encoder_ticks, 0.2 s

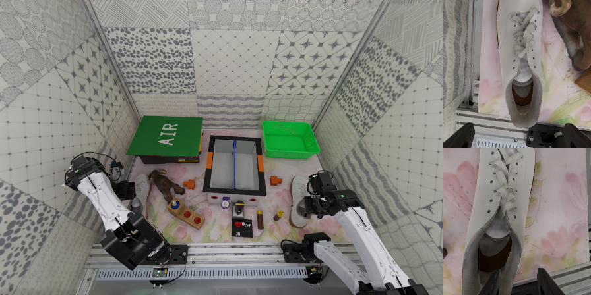R joints 7 46 47 -75 15 11, 149 -331 142, 27 -23 -94, -13 -97 20, 37. L joints 47 74 76 -82 6 38, 173 460 200, 18 2 -98, 14 -99 0, 85. Camera -132 80 886, 63 -2 -77, -1 -100 2
2129,2577,2577,1194,2219,2170,37,2580,2893,2911,1110,2120,2477,85

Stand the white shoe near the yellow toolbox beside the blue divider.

2105,2586,2524,1261,2213,2141,36,2580,2893,2911,1110,2120,2477,85
